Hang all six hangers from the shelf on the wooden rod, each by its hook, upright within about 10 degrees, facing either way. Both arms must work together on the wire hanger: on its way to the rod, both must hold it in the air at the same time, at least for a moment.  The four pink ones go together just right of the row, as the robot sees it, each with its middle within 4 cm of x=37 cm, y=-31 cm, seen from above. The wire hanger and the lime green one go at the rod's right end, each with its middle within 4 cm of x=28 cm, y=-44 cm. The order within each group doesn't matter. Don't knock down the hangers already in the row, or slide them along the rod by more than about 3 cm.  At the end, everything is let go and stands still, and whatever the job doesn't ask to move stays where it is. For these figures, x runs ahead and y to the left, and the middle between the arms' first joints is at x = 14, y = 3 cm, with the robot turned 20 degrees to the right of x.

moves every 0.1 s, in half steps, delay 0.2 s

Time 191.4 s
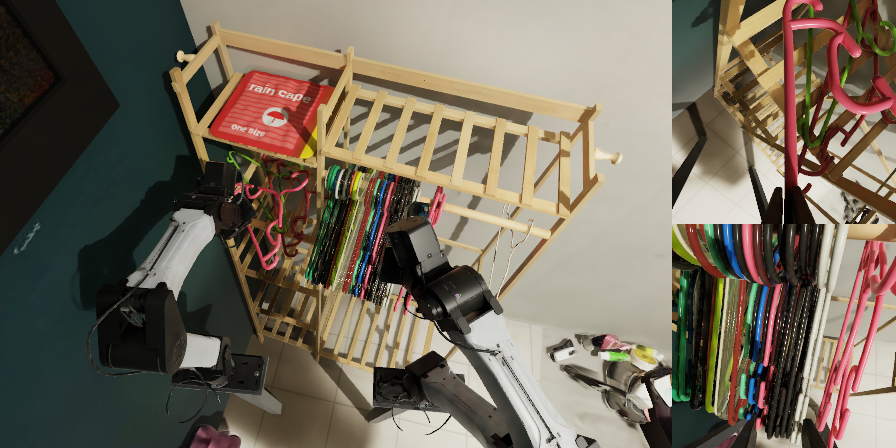C559 R531663332491576564598517494036 L446693367507588547576465555008

R441454475489466517500 L507470415477488483494
R443456475491468515500 L508476421477492485494
R440456471489466517500 L514478417477496487494
R438458467487466517500 L521480413475500487494
R444460469489468517500 L522484417477502487494
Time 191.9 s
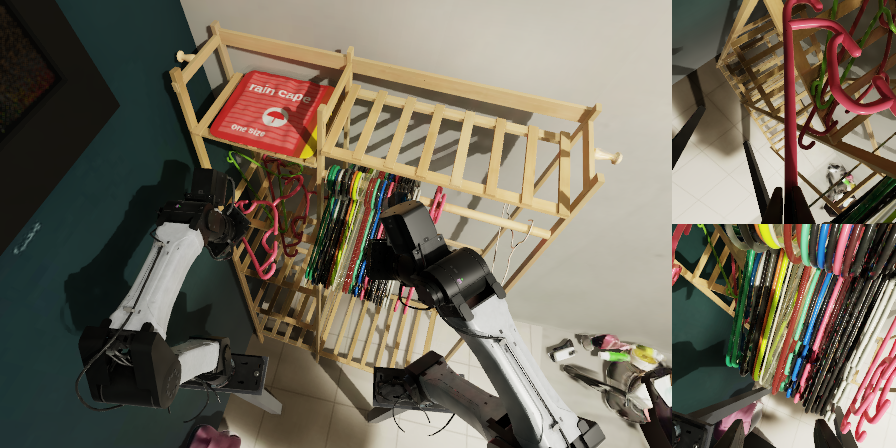C559 R521656329473580553596526510043 L446687353511591539568464564008

R442456465489468517500 L527484414477508487494
R442456463487468519500 L533486410475514487494
R444458465487470517500 L532490416475514489494
R444460463483472519500 L531492412471516490494
R442460457481470521500 L531494408469518490494
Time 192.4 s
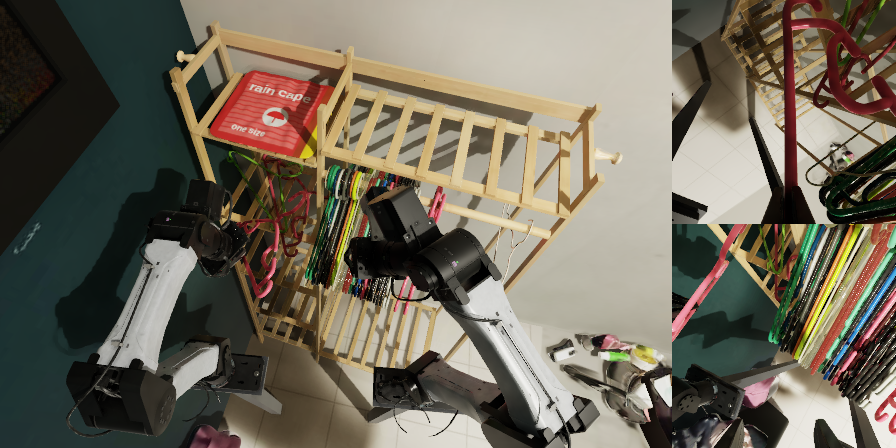C559 R510651324458582539590536523043 L450684338518594529569467565008

R446460461483474521500 L527494412471518490494
R438460455477476523500 L525494409470518492494
R431460452469480526500 L523496405468520492494
R446466461475486521500 L518498425472516494494
R448476465469496520500 L512500433474514495494
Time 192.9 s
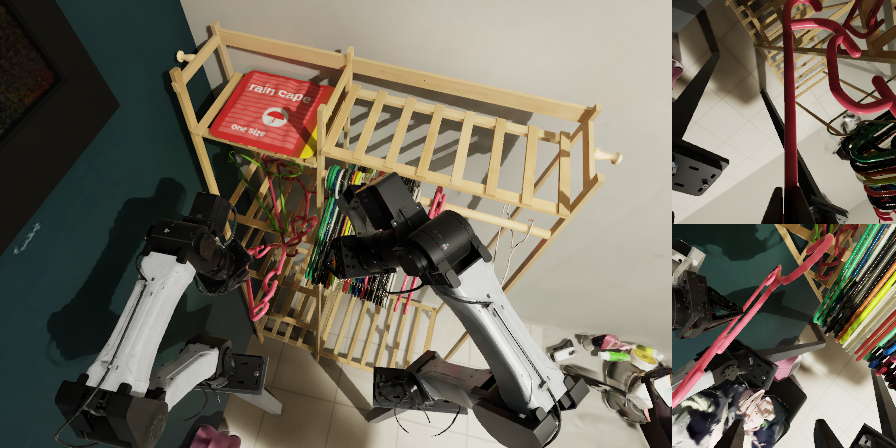C559 R500646318445581521582548531043 L455683324525596515574471561008

R450480467467502518500 L509500441476512495494
R454480472473504515500 L507500452480510497494
R457486482471512514500 L504500464484506497494
R461490488473518513500 L503502474486504499494
R462492494475520513500 L503502480488504499494
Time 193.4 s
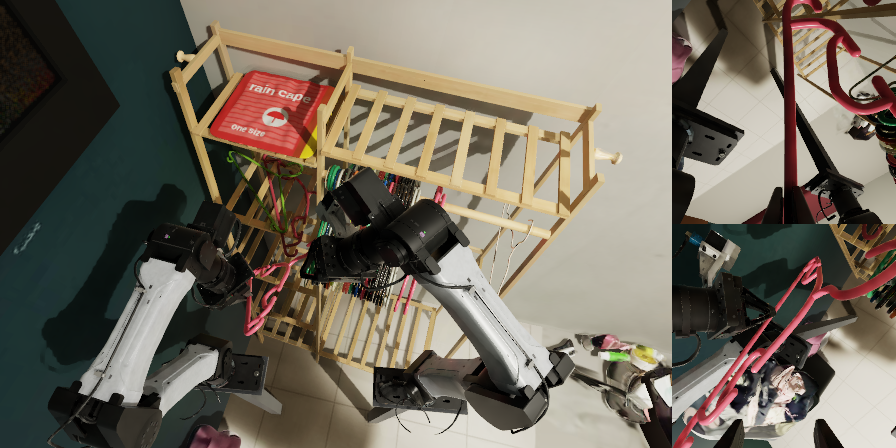C559 R491645312438579504577560521043 L457682315528596504577475559007

R466498498479520511500 L503502482488504499494
R470502502482518509500 L503502484490504499494
R472504503484516507500 L501502484490504499494
R474500503488514507500 L501502486490504499494
R474500503488516507500 L501502486490504499494
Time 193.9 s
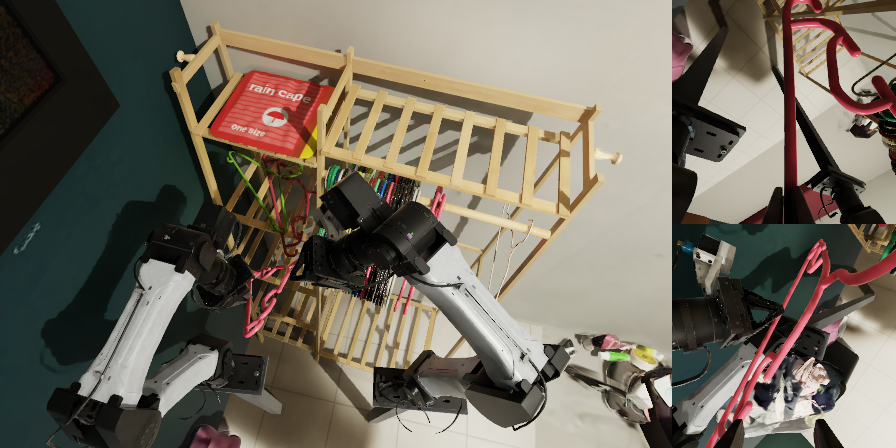C559 R487646310437577499577563503043 L457682314528596503577476559007

R476504503488516507500 L501502486490502499494
R480502505492512506500 L501502486490502499494
R484496507496508506500 L501502486490502499494
R488488507502504506500 L501502486490502499494
R488488505502502506500 L501502486490502499494
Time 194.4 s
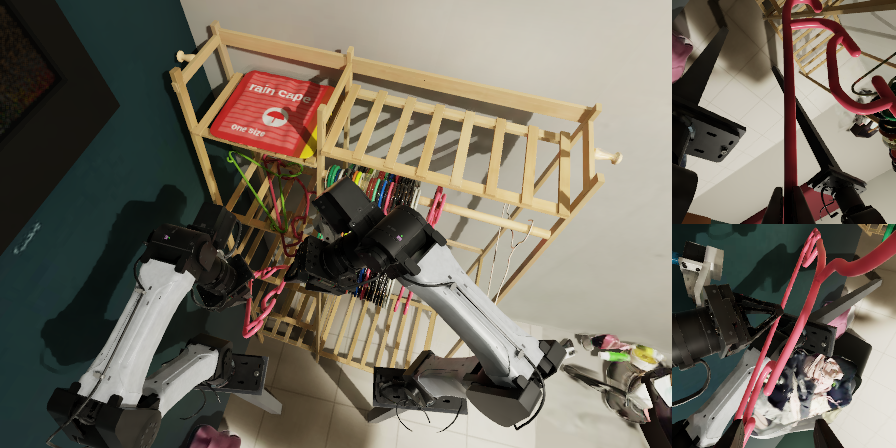C559 R484649310436577498577563490043 L457682314528596503578476558007

R490488503504502506500 L501502486490502499494
R490488503504500506500 L501502488492502498494
R490488503504500506500 L501500490494502498494
R492490504504500504500 L502500494
R492490502504500504500
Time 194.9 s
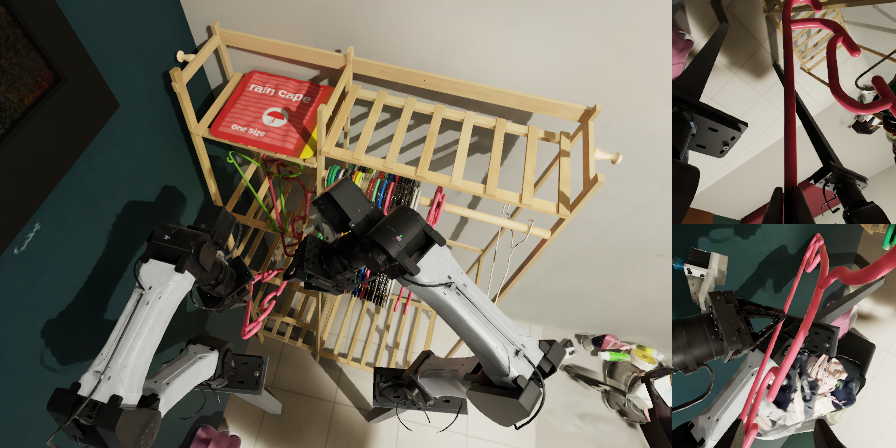C559 R484649311436577498576564489043 L458682313529596501578476558007

R492490502504500504500
R492490502504500504500
R492490504504500504500
R492490504504500504500
R492490504504500504500
R492490504504500504500
R492490504504500504500
R492490504504500504500
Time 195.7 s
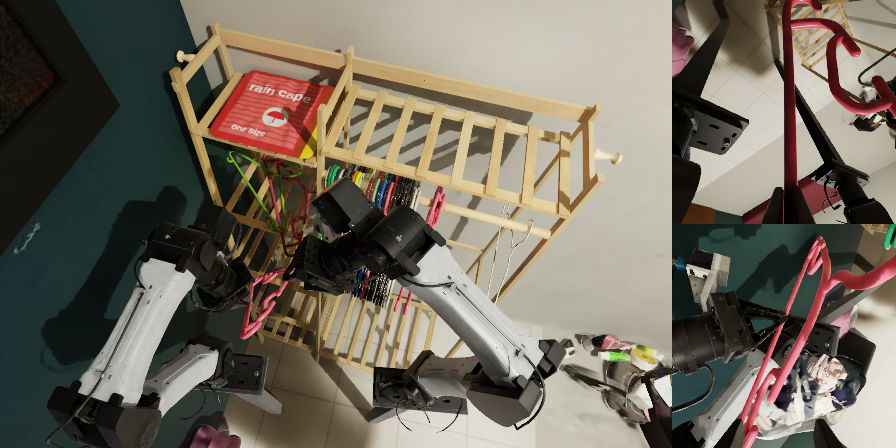C559 R484649310436577498576564489043 L458682312529596499578477558007

R494490504504500504500
R494490504
R496492504
R498492504
R498492504
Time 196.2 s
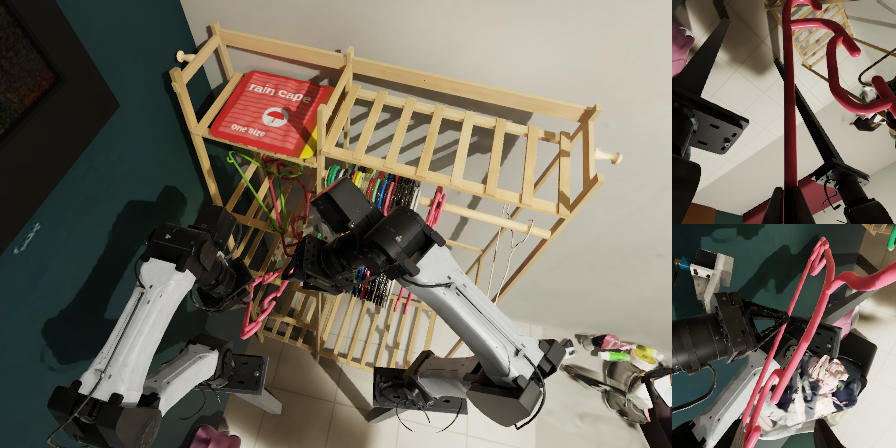C559 R483648311435576499576564489043 L458682312529596499578477558007

R498494502
R498492502
R498494502
R498494502
R492502502496508502500
R486510501488516503500
R478522499478526503500
R476530497472534503500
R474528499470540504500
R476520499472540505500
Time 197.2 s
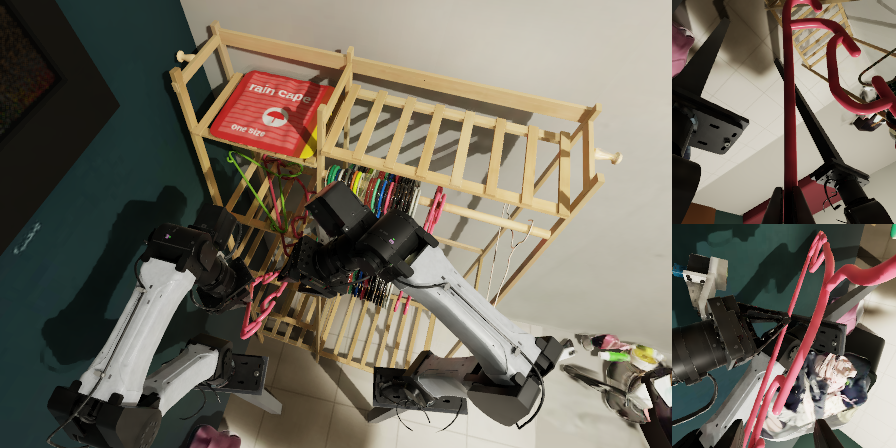C559 R481651310435576498575563479043 L458682312529596499578477558007

R478510503476534507500
R482508503480530507500
R486506503484526507500
R488506501484522505500
R490504501488520505500
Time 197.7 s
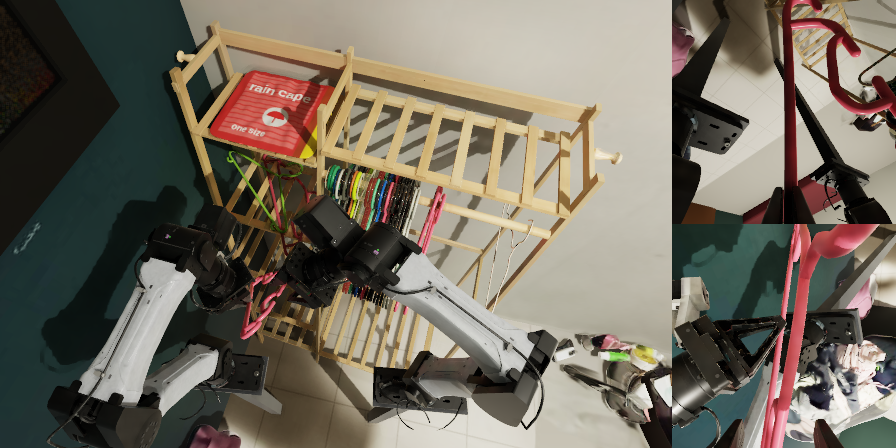C559 R476657309434575498568558455043 L458682312529596499578477558007

R490504501488520505487
R490508499486518503487
R494504500490514503492
R496500502496510502500
R500500502498506502500
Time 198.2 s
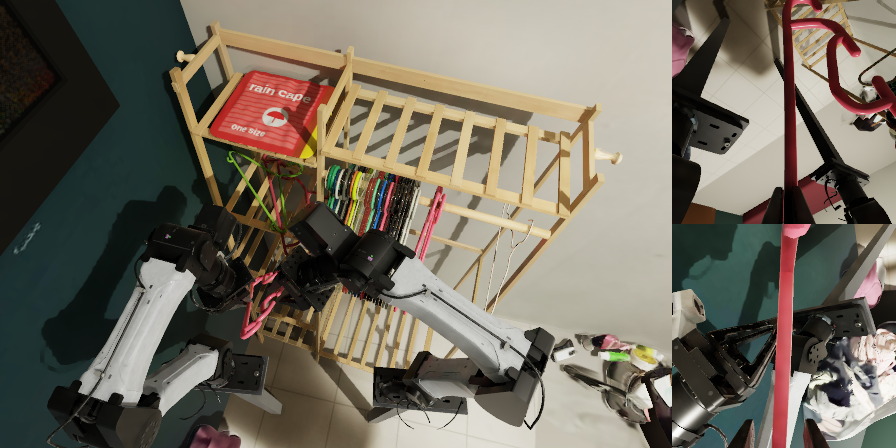C559 R474659309433574498561554442031 L458682312529596499578477558007

hold
hold
hold
R504502502
hold
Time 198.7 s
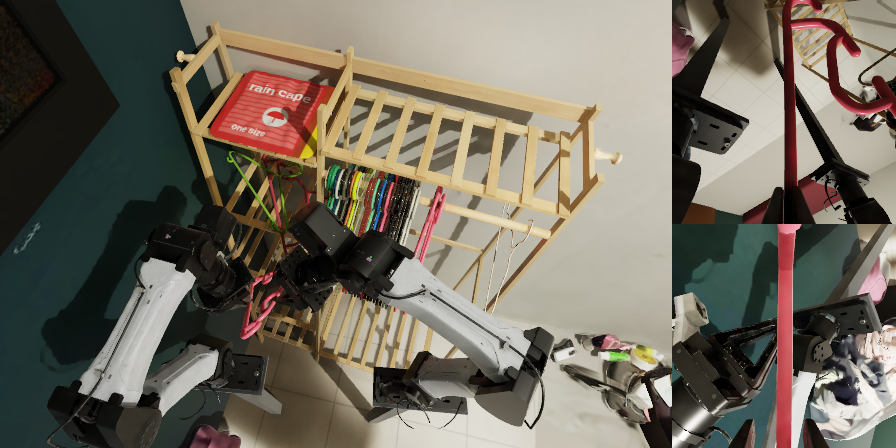C559 R473659309432574499559553440031 L458682312529596499578477558007

hold
R502498502
hold
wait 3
R502498502502500500470
R502498502502500500470
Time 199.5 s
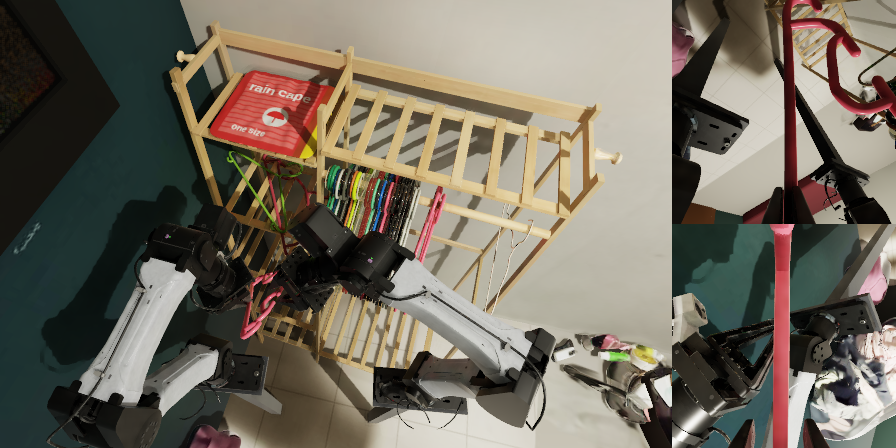C559 R474659309432574499559553440031 L458682312529596499578477558007

R500500500500500500490
hold
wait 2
L500500500500498500516
L500500500500498500516
L500500500500500500512
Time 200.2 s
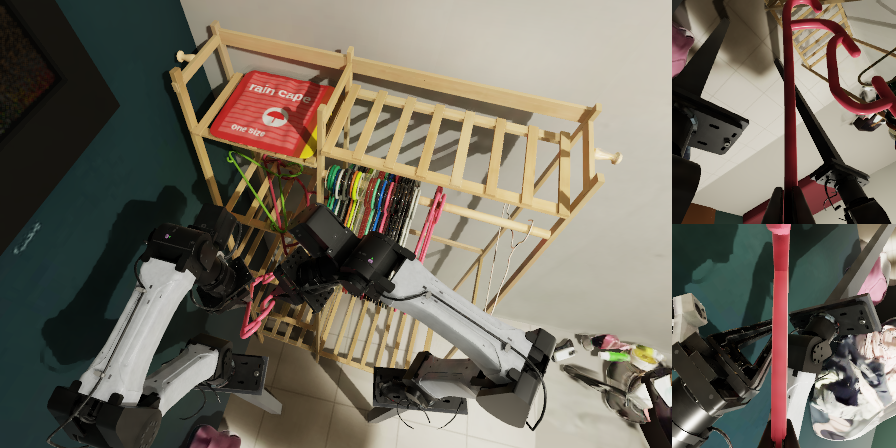C559 R474659309432574499559553440005 L458682312529596499578477558009

hold
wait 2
L485490515508496506500
L472478532517492509500
L457482554521492521500
L445492565520494529500
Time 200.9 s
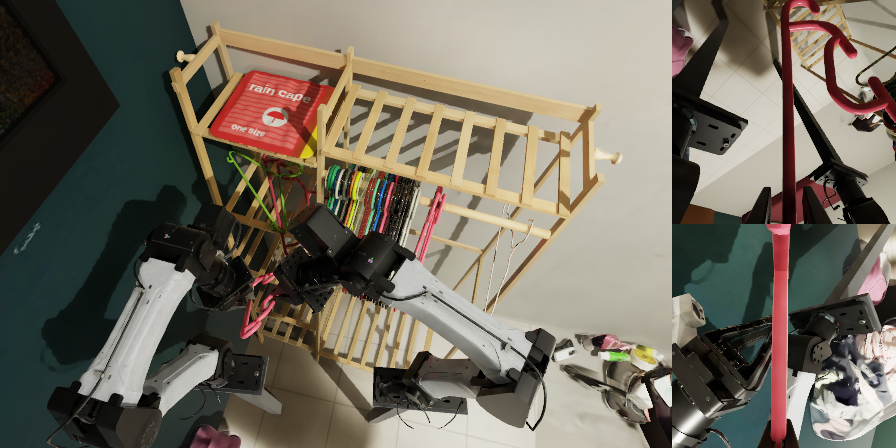C559 R474659309432574499559553440005 L457681313530596501578475558022

R515502487494502496497 L444518573512498537500
R533506474486506495497 L444534581508500542500
R536508470484506493497 L454532571508502538500
R554516455475508487497 L454534571510504538500
R563522445467510484497 L452534575512504539500
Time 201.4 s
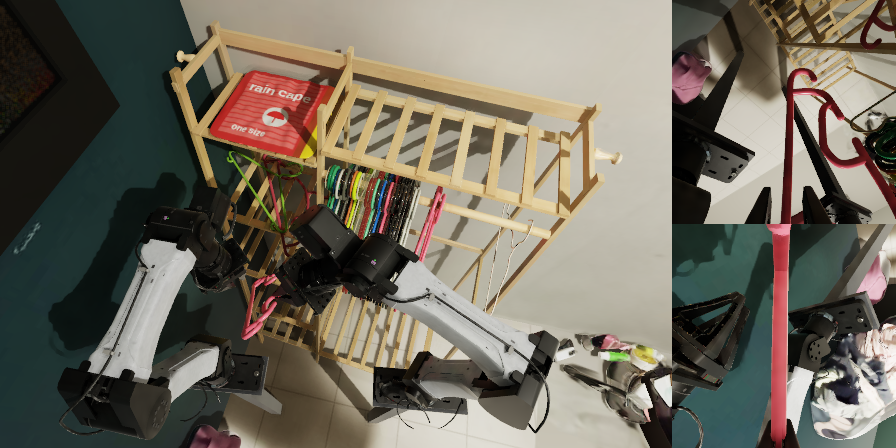C559 R475659308432574499558552438005 L450682324514599506579485560022

R561526445465510484497 L455530564510504538500
R569528442463512480497 L454536569508504540500
R573530442461514478497 L452538569508506542500
R569532446463514478497 L455536564508506540500
R575536446465516476497 L454538567508506542500
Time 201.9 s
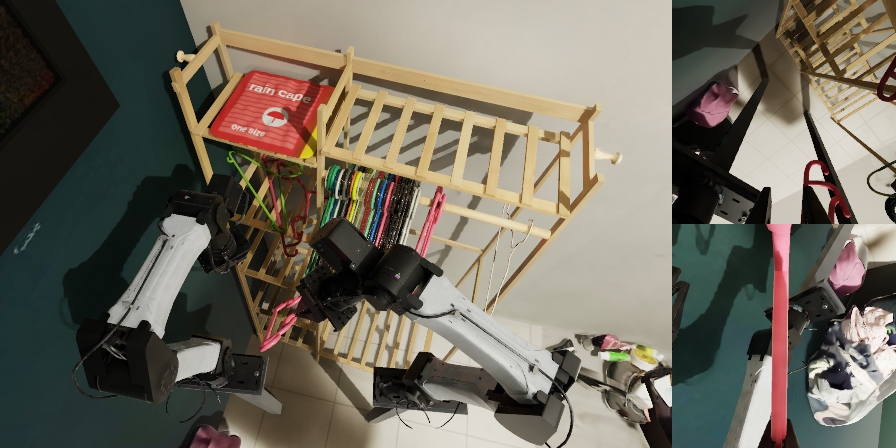C559 R486661300437577493557540428005 L444688336495600508581499558022

R579540448465520474497 L452538567508506544500
R574540454469518474497 L455536560508506542500
R578546464474520469497 L455538562508506542500
R581552472478522467497 L453538565508506544500
R579554480482520465497 L455538560508506544500
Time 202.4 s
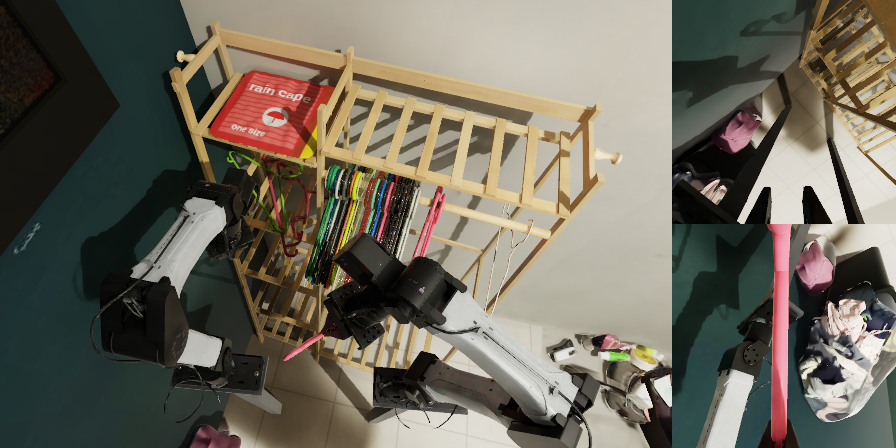C559 R498667293445582487551522417005 L438696348475596510582515555022

R583558488490520462497 L457538562508506546500
R586560495496518460497 L457534566512506545500
R584558497498516460497 L459530562512506543500
R588556501502512458497 L462530568514506543500
R590556503506508456497 L464528574516506543500
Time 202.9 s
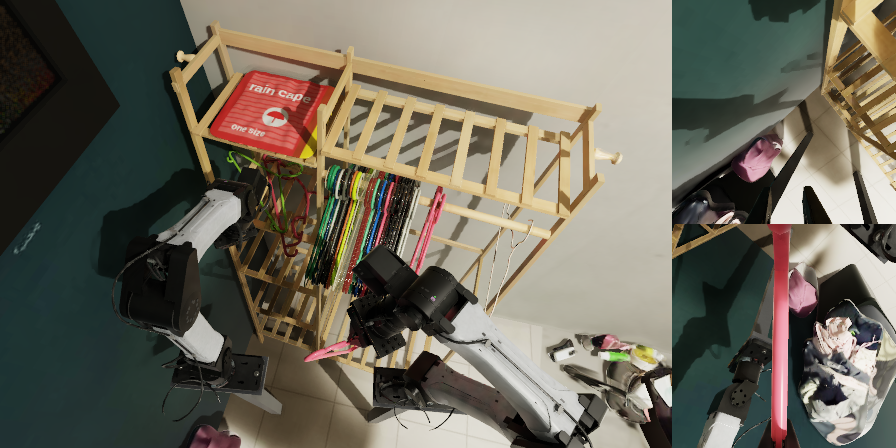C559 R511676292458590490542510410005 L432704359456589514579531553022

R584552503506504458497 L470524570516504539500
R588548505508498458497 L476516579522504535500
R593544511512494455497 L481506593528504533500
R583538508510492459497 L487498587527502527500
R583532508512488457497 L493496589529502520500
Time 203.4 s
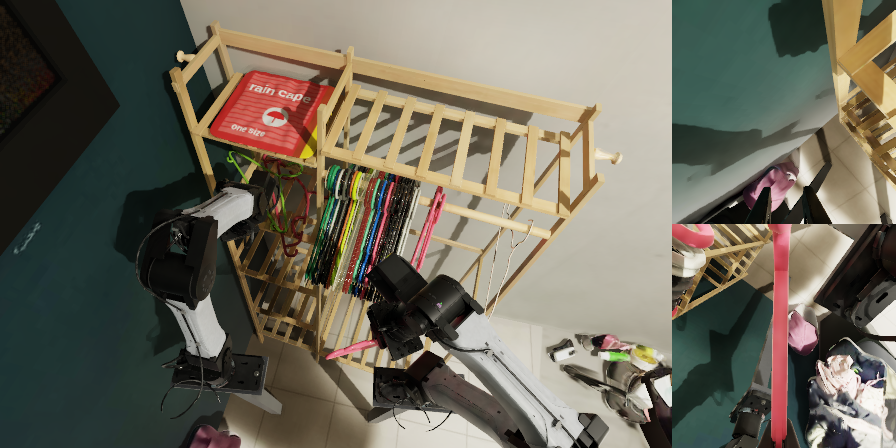C559 R524685295475597501537510408005 L428712371441579520574542552022

R585526509512484455497 L497496590531500516500
R577522508510486459497 L498494580529500512500
R577516510510482457497 L503496584528500506500
R579510514512480457497 L505498586530502500500
R571508512510482461497 L502498578526500499500
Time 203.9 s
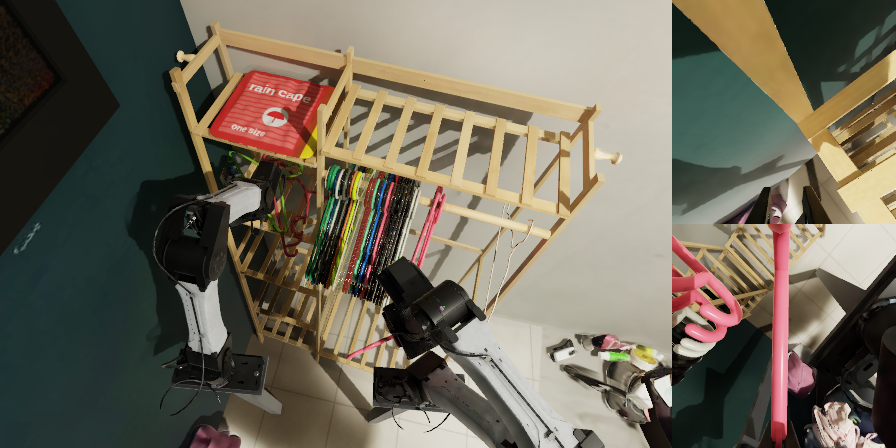C559 R536690300494599512543513411005 L429714386438572532573538557022

R569502516512480461497 L506502582526502491500
R565496521514476459497 L511506586525504485500
R557494521512478463497 L508508578523504483500
R554488527516478463497 L514508581525508479500
R554484533518476461497 L519506587525512475500
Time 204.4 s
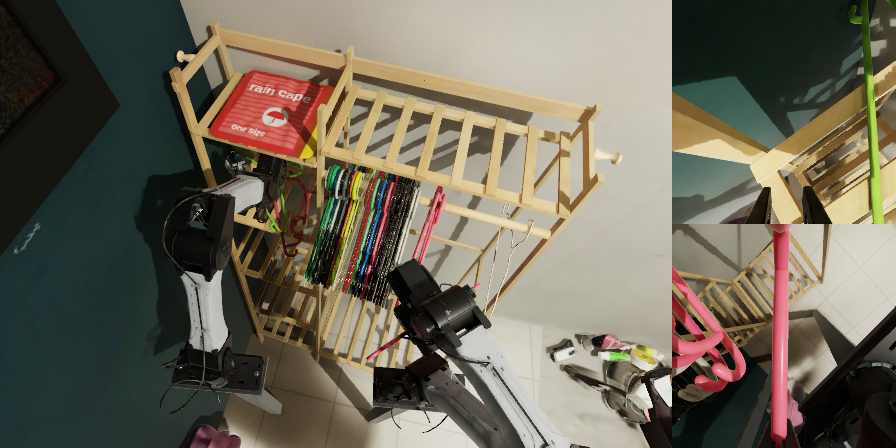C559 R546691304510597523553514417005 L431715401443570543576525560022

R548484527516480465497 L516504579523510477500
R546478536518478463497 L518504581525512477500
R542470544522474461497 L520508579525514475500
R539464552526470459497 L515522561521510481500
R533462552526468459497 L508530542515506489500
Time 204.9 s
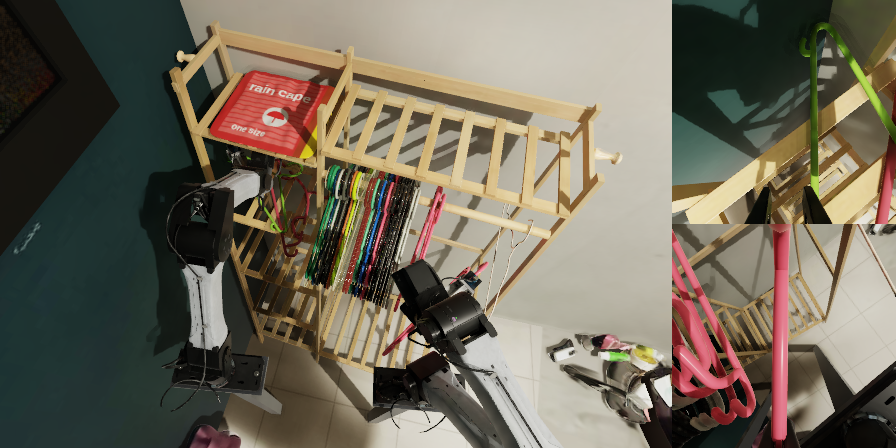C559 R552688310521590537565515426005 L435716414457572554582506557022

R526470539518476467497 L503524524512504495500
R522472535514476467497 L501516516508502500500
R518474531512476469497 L497510510506500502500
R516478531510476469497 L494512504
R513482523509484475497 L494514502
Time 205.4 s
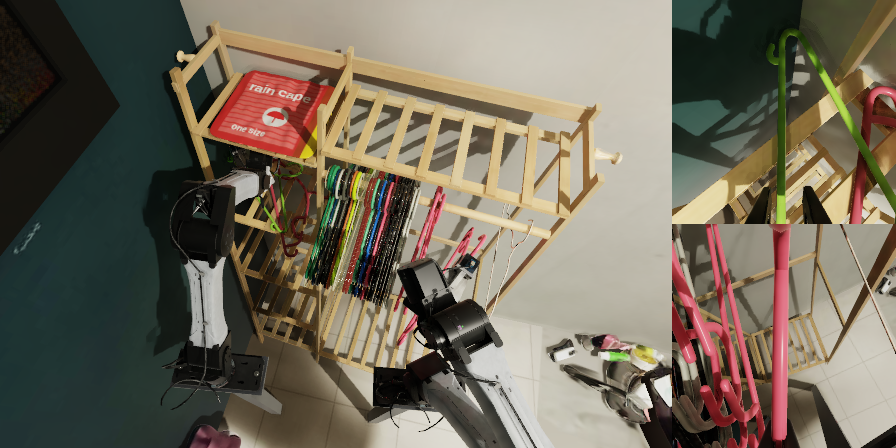C559 R555682318527580554579514440005 L437719420465571561584496554022

R513484519507486478497 L494514502
R511484517507486478497 L494514502
R509484518507484476497 L494514502
R509486518505486478497 L494514502
R509486518505486478497 L494514502
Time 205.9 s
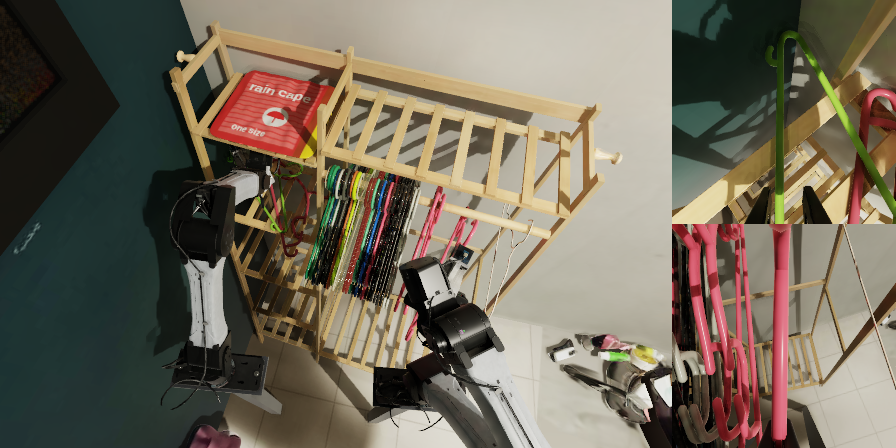C559 R555679322528574562587509451005 L437719421465571561584496554022

R509486518505486478497 L494514502
R509488512505490482497 L494514502
R508492508503494486497 L494512500
R508494506501498490497 L494508498
R508496504502500492497 L494502498
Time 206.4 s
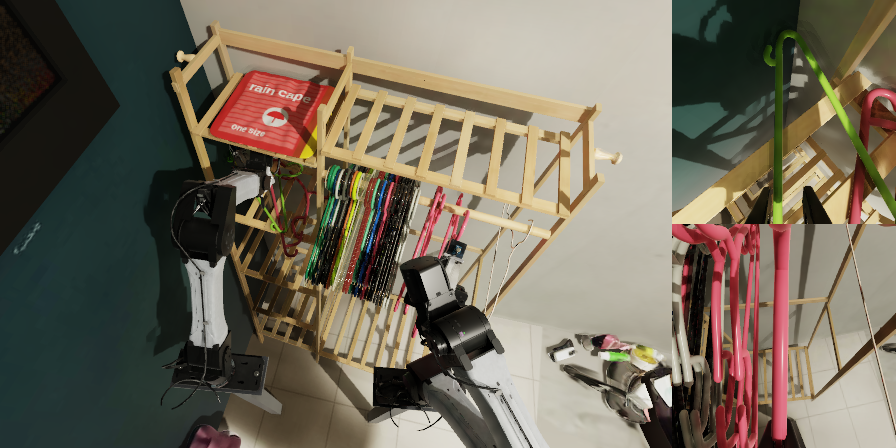C559 R555678325528569566591503459005 L437720421465571561584495554022

R508496504502500492497 L494500498
R508496502502502494497 L494500498
R508498502500502494497 L494500496
R508496502500502494497 L494500498
R508498502500502494497 L494500498
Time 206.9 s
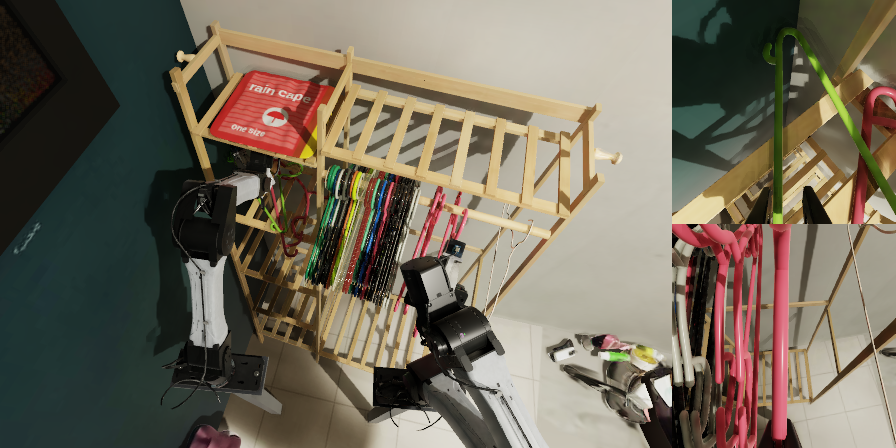C559 R555678325528569567592502460005 L437720421465570562584495554022

R508498502500502494497 L494498498
R508498502500502494497 L494500498
R508498502500502494497 L494500498
R508498502500502494497 L494500498
R508498502500502494497 L494500498
R506498502 L494500498
R504498502 L494500498
L496500498
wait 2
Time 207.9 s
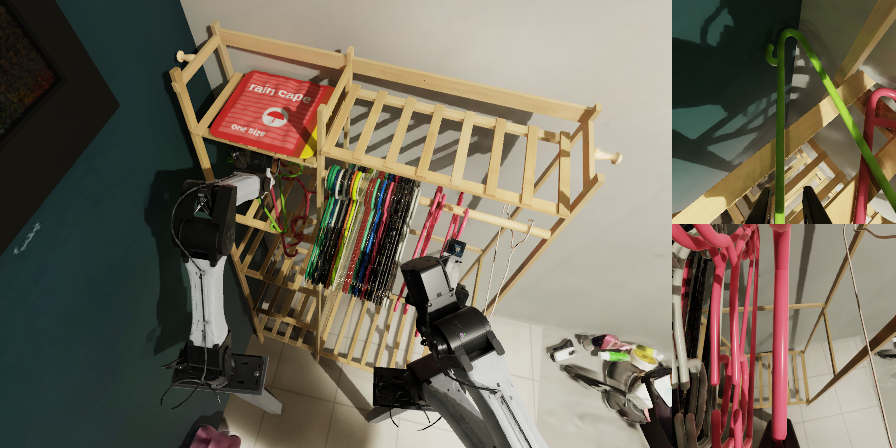C559 R556677325529568567592500460005 L436720421464570562584496554022

hold
hold
hold
hold
hold
L498506498
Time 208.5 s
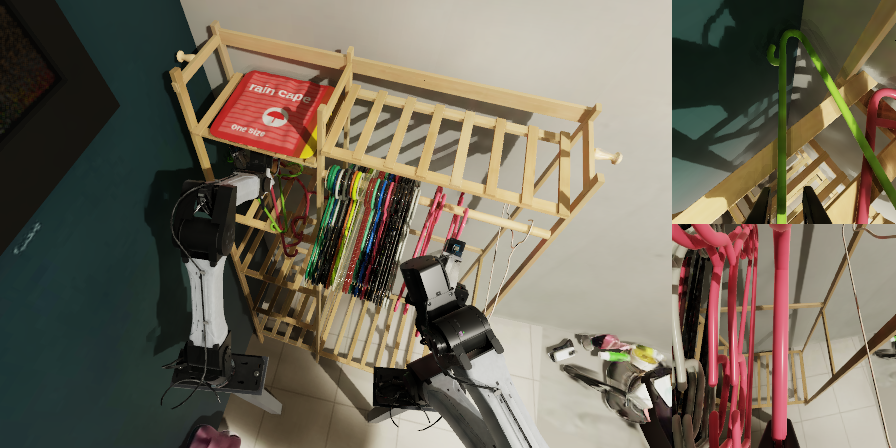C559 R556678325530568567592499460005 L436721421464570561584496554022

L496512498
L496520498498500500500
L496522500
L500520502
L502516502
L502514504
L502512504
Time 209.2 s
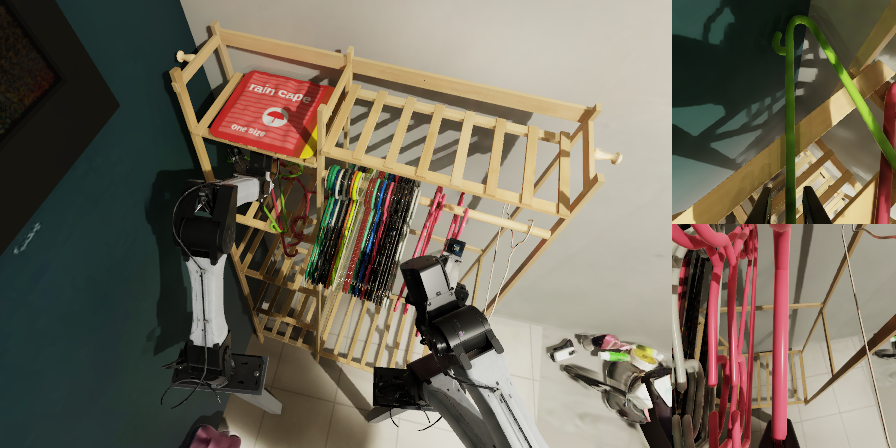C559 R556677325530568567592499460005 L435724420463571560584497555022

L502512504
L502512504
L502508504
L502504502
hold
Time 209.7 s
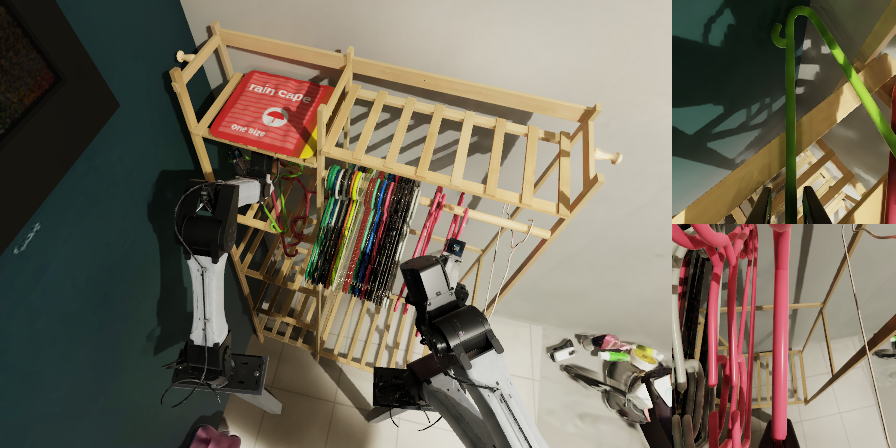C559 R556677325530568567592499460005 L435727420463571560584497555022

hold
L502498504
L502498504
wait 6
L502500502500500498478
L502498502500500498478
L502498502500500498494
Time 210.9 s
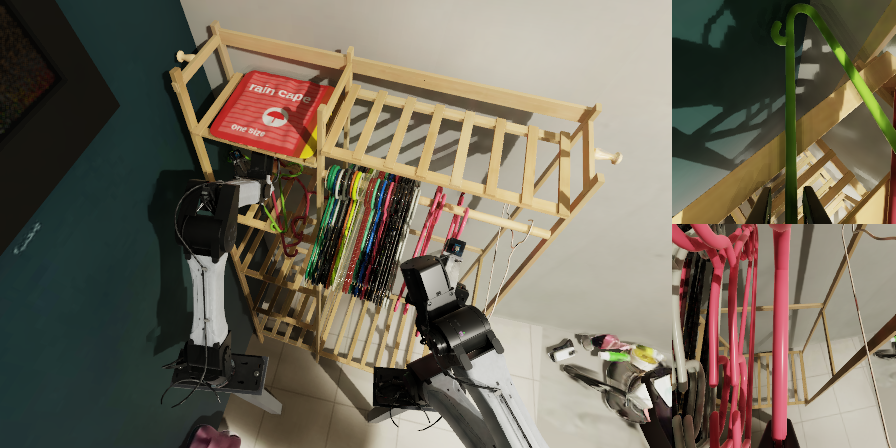C559 R556677325530568567592499460005 L435727420463571560584497555014

L502498502500500498495
L502498502500500498495
L502498502500500498495
R503498510 L504486500
R505496518 L506474498
R510496532 L511458489
R506500540500496504497 L517444481
R502508546500492506497 L524432471
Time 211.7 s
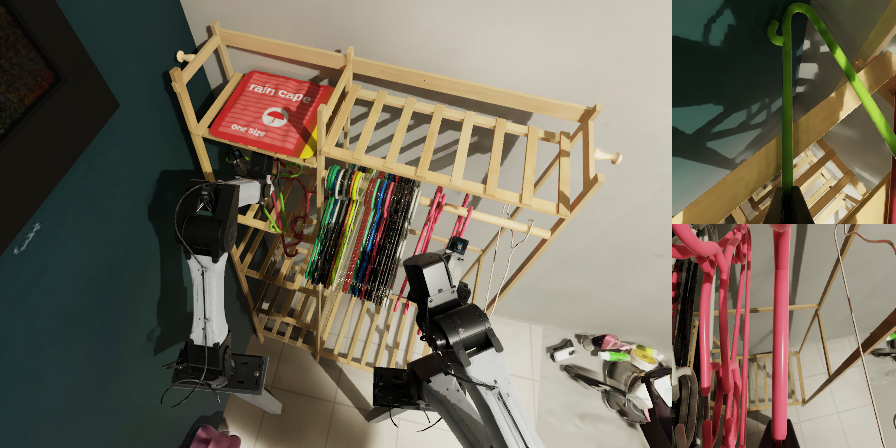C559 R558677326533568566590497457005 L435727420463571560584498555006

R497514548500488506497 L528426464
R482524547500484506497 L532434464
R472534544498482504497 L530446464
R464542536498480504497 L520460469
R466542530498482504497 L512466471
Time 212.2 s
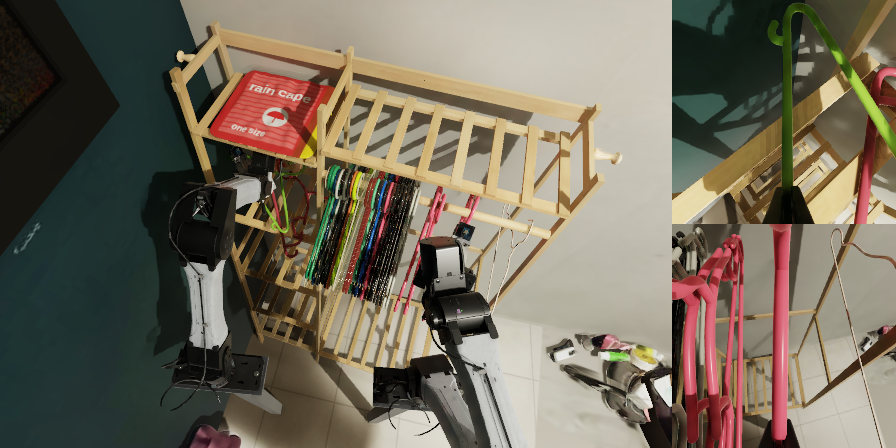C559 R562678334534568565589498455005 L439720416464572560584497554006

R467534524500484506497 L507466478
R471530518500486506497 L505466486504496502495
R475530513500488506497 L503466490506498502495
R476532509498488504497 L504466492506498502494
R476532507498490504497 L504466494506498502494
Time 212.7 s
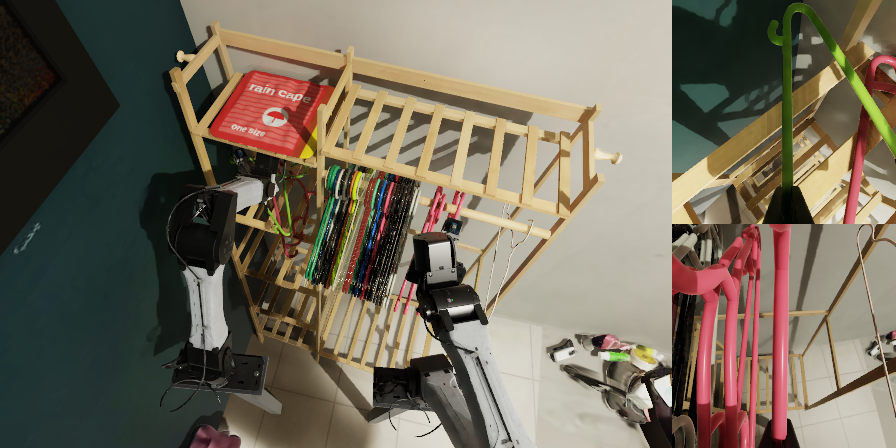C559 R559682338530569566592498460005 L440719413464573558584498554007

R478534505498490504497 L504466494506498502494
R482534503498492504497 L504466494506498502494
R486532501498494504497 L504466496508498502495
R486524501498494504497 L506466496508498502495
R486518501498494504497 L504470496506498500495
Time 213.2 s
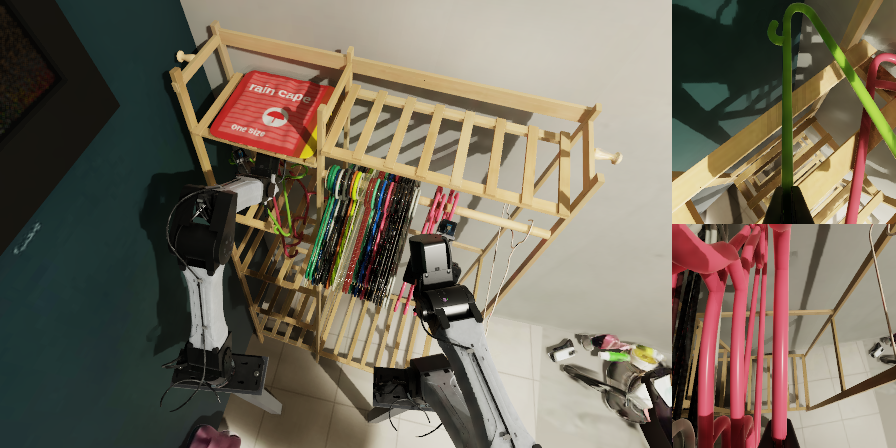C559 R557686339529569566593498462005 L440719412464573558584498554007

R486518499498494504497 L502478496
R486518499498494504497 L502482496
R486518499498494504497 L502482496
R486518499496494504497 L502482498
R486518497496494504497 L502480498
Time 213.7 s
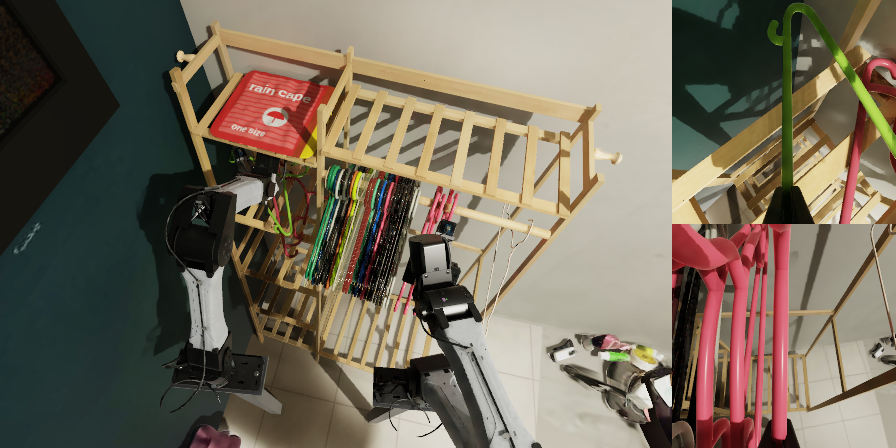C559 R557686340529569566593498462005 L441717412464572559584498554007

R486518497496494504497 L502480498
R486516497498494504497 L502482498
R486518497498494504497 L502480498
R486518497498494504497 L502480498
R486518497496494504497 L502480498
R486520497496494504497 L502480498
R488520497496494504497 L502480498
R486518497496494504497 L502484498
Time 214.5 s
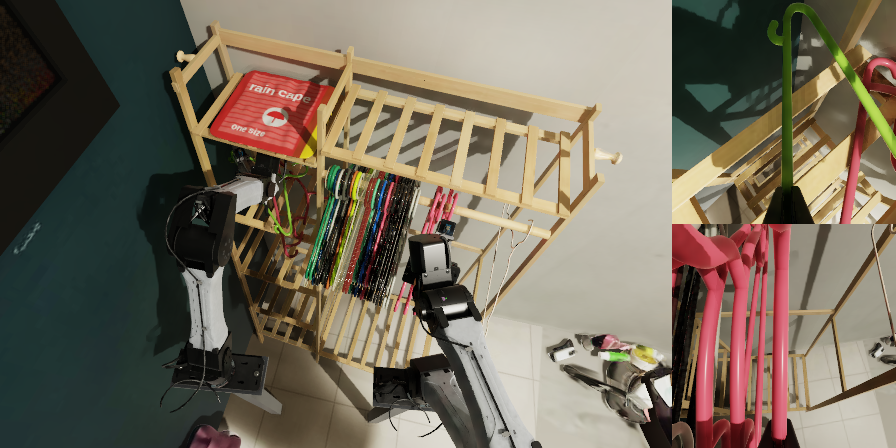C559 R557686340529569566593498462005 L441717412464572559584498554006

R486518497496494504497 L502490498
R488518497496494504497
R488516497498494504497 L500504496
R486518497498494504497 L500504496
R486518497496494504497 L500504496
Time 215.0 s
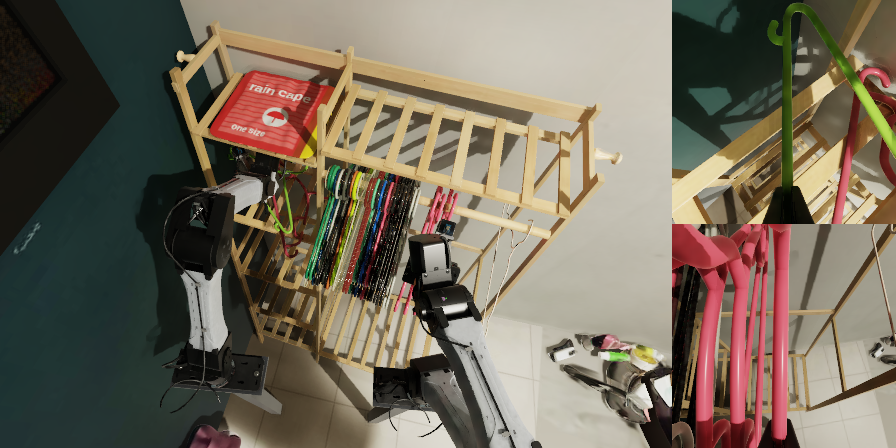C559 R557686340529569566593498462005 L441714412464571560583496555006

R486520497496494504497 L500504496
R488518497496494504497 L500504496
R488518497498494504497
R486518497498494504497
R488518497496494504497
R488520497496494504497
R488520497496494504514
R488518497496494504512
R488520497496494504509
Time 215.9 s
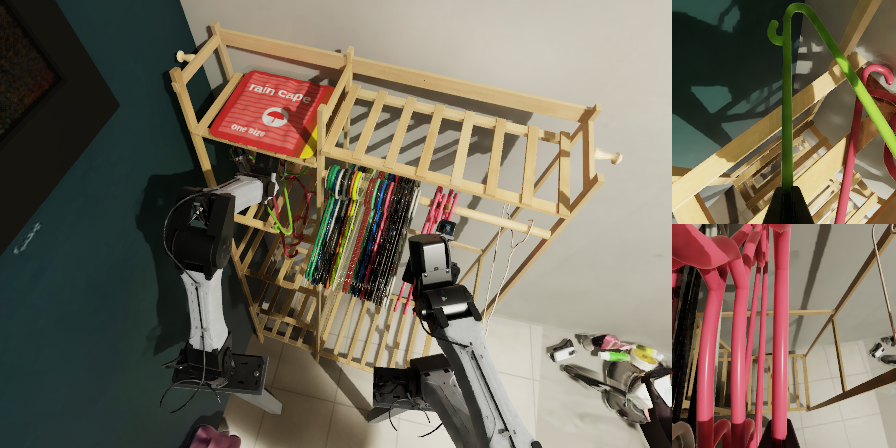C559 R557686340528569566593498462006 L441715412463571560583497555006

R488520497496494504500
R488520497496494504500
R488520495496494504500
R483510483496494504500 L497506478498498502495
R478500471496494504500 L491512452496498506495
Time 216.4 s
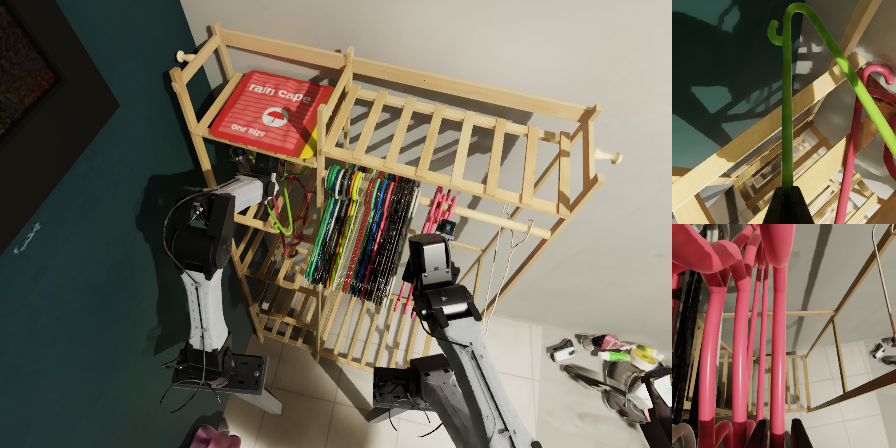C559 R557686340528569567593498462016 L441715412463571560583497555006

R476490457494494504500 L486508429494498504495
R477478449494496502500 L486498425496496502495
R485476453494500502500 L487490443
R474474463490492507500 L501478446497500490495
R462470472485486511500 L513474439493504482495
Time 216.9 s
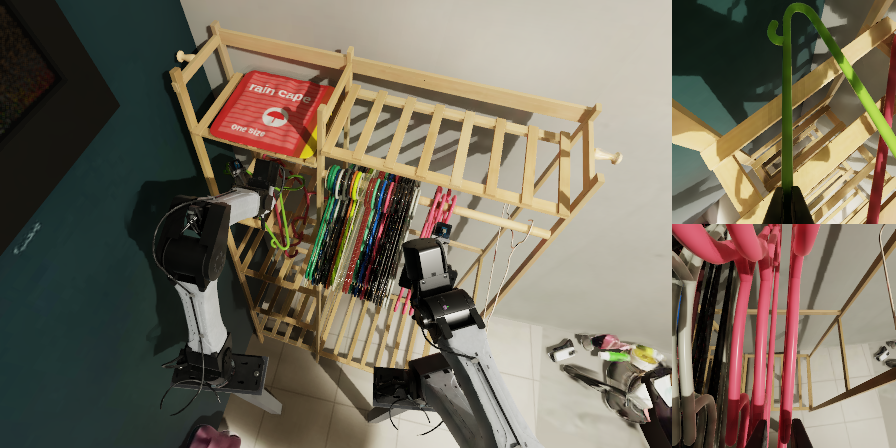C559 R553682336525569569594499467016 L439716399461573556583502556006

R457472480483482513500 L519476441491506480495
R439470483479470519500 L533462438490508470495
R425470480475462523500 L545454436488510461495
R409462477473454527500 L548444427486506455495
R401458475471450528500 L548436421485504453495
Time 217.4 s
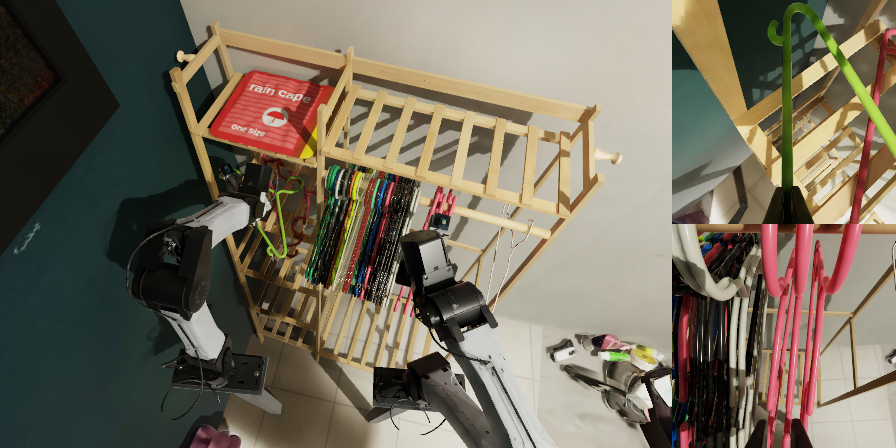C559 R547671335515571569597505475016 L440706388468576557583494555006

R398462467469446528528 L537444410482496455495
R400464461469446528528 L529446404478488455495
R405468453471448528516 L521454403476486461495
R411472451471452526500 L517462405474484465495
R425480450475458523500 L513478415475486473495
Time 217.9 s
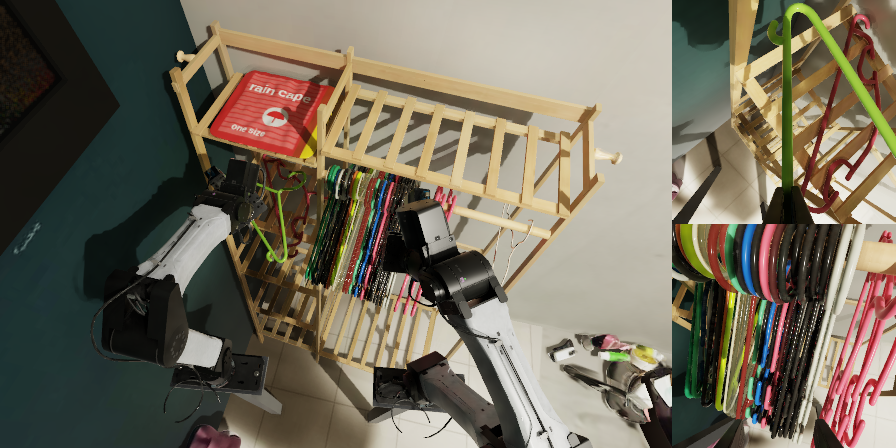C559 R531658335486578561598519499044 L446691373487583554578475557006

R429476450475460523500 L517484415473490475495
R429474448473460523500 L523484413473494475495
R431474450475462521500 L526484421475496477495
R431474446473462523500 L536484420475502477495
R431474440471462524500 L542488416473506477495
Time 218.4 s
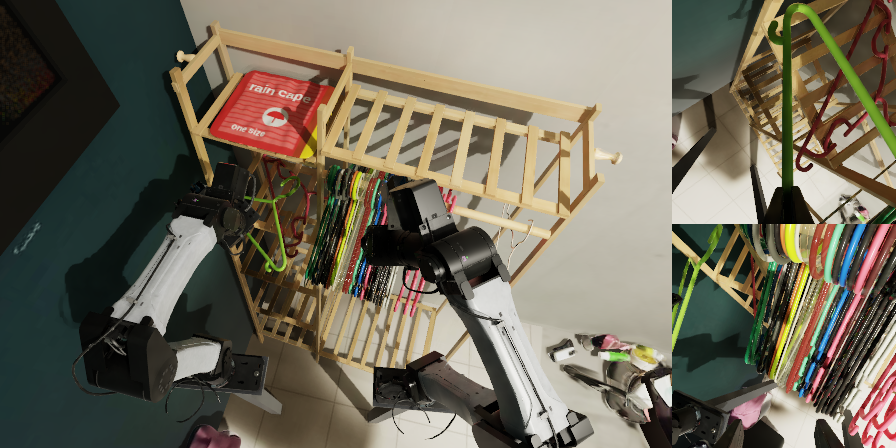C559 R518650331464580548593532516044 L447684357495590544569471566006

R437474441473466523500 L542492422473506479495
R437476437469468524500 L546492417471510478495
R438476431465470526500 L548492415469512478495
R442478435465474524500 L546494421469514480495
R446484433459480522500 L548494417467516480495
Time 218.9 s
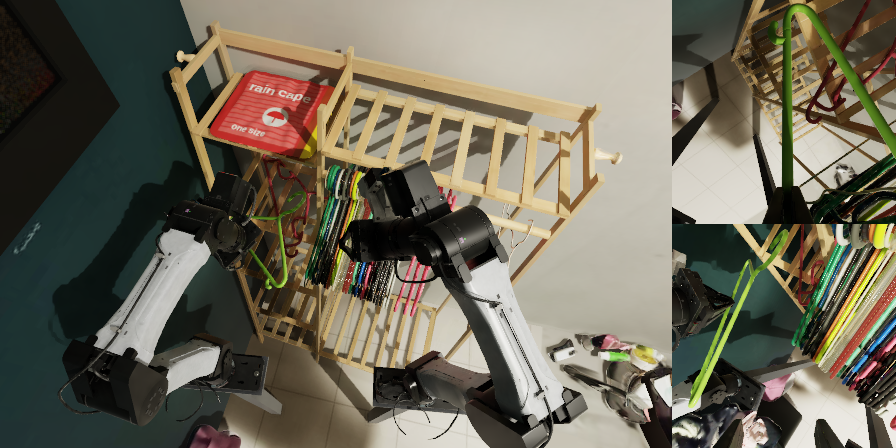C559 R507642326447578533585545528044 L453681343506594534569472567006

R450490429453484521500 L549496413465518480495
R456492432453488519500 L546496417467516482495
R462500434449496515500 L543496414463518482495
R469506436449502513500 L541496412461518482495
R473508439452502511500 L538496418463516484495
